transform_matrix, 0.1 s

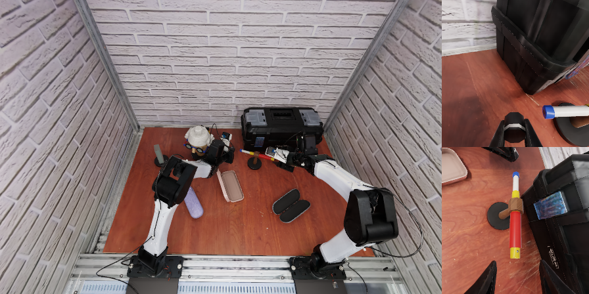R 425 -195 149, 57 41 -71, 82 -31 49, 47. L 526 9 77, 75 -51 -43, -47 -86 21, 19. Camera -116 73 900, 62 -1 -78, 1 -100 2
right matrix: 0.015 0.819 0.573 0.425 0.858 -0.305 0.414 -0.195 0.514 0.485 -0.707 0.149; gripper: 0.047
left matrix: 0.471 -0.466 0.749 0.526 -0.044 -0.860 -0.508 0.009 0.881 0.206 -0.426 0.077; gripper: 0.019

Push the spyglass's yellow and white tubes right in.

right matrix: 0.015 0.817 0.577 0.427 0.858 -0.307 0.412 -0.195 0.514 0.489 -0.705 0.147; gripper: 0.046
left matrix: 0.469 -0.467 0.750 0.527 -0.043 -0.860 -0.508 0.008 0.882 0.206 -0.423 0.078; gripper: 0.005
